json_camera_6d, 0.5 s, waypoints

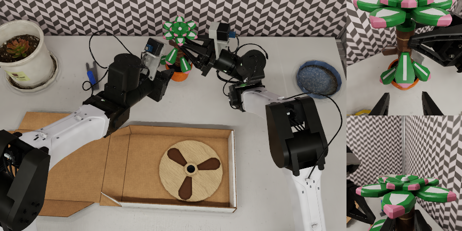R 30 -192 841, -91 -41 -6, 35 -82 45, 24. L -26 -122 847, 52 -48 71, 83 49 -27, 43. Camera 851, 0 -46 -89
{"right": {"position": [0.030, -0.192, 0.841], "rotation": [0.239, -0.385, -0.891, 0.345, -0.824, 0.449], "gripper": 0.024}, "left": {"position": [-0.026, -0.122, 0.847], "rotation": [0.219, -0.727, -0.651, 0.828, 0.492, -0.270], "gripper": 0.043}}

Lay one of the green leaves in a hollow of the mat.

{"right": {"position": [0.031, -0.194, 0.840], "rotation": [0.241, -0.387, -0.890, 0.346, -0.822, 0.451], "gripper": 0.012}, "left": {"position": [-0.012, -0.148, 0.852], "rotation": [0.211, -0.703, -0.679, 0.823, 0.503, -0.265], "gripper": 0.043}}
